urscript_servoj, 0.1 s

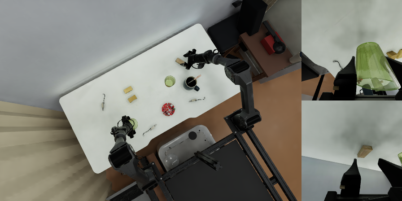R joints -7 146 -84 74 25 66, 508 -264 53, 44 37 -82, -64 77 0, 62. L joints 4 120 -44 -58 14 -22, 308 267 67, 16 -23 -96, 97 -13 20, 69. Camera 225 162 1258, 13 -7 -99, -50 -87 0
servoj([-0.1180, 2.5468, -1.4620, 1.2940, 0.4407, 1.1566]) # right
rq_move(96) # right
servoj([0.0699, 2.0958, -0.7612, -1.0199, 0.2530, -0.3839]) # left
rq_move(80) # left

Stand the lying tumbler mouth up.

servoj([0.1313, 2.1767, -0.9052, -0.9262, 0.5296, -0.4389]) # left
rq_move(184) # left
